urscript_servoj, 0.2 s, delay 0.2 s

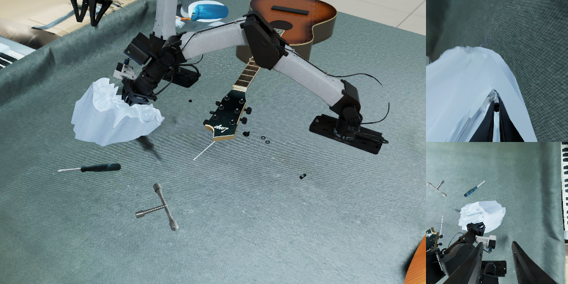R joints -12 77 97 -84 -6 -11, 275 -350 298, 45 1 -89, 1 -100 -1, 48. L joints -69 150 129 -30 -17 44, 272 -278 36, 48 -46 -74, -78 15 -60, 10. Camera 927 421 716, -65 -39 -66, -52 85 1
servoj([-0.2119, 1.3455, 1.6977, -1.4695, -0.1023, -0.1916]) # right
rq_move(125) # right
servoj([-1.2104, 2.6122, 2.2470, -0.5264, -0.2903, 0.7742]) # left
rq_move(228) # left

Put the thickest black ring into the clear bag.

rq_move(122) # right
rq_move(188) # left
